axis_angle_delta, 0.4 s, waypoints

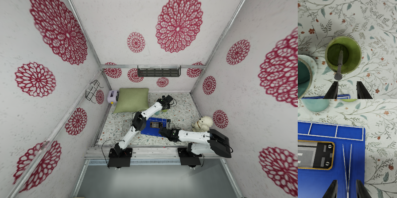R 198 -125 68, 67 -4 -74, -4 -100 2, 28. L 418 -132 128, 47 -29 -83, -4 -95 31, 30. Camera -127 64 887, 66 -1 -75, -1 -100 1

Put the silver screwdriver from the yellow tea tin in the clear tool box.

right rotation: 0.48 0.87 0.08 0.1; gripper: 2.9
left position: 0.2 0.4 -2.4; rotation: 0.52 0.80 0.30 1.9; gripper: 3.1
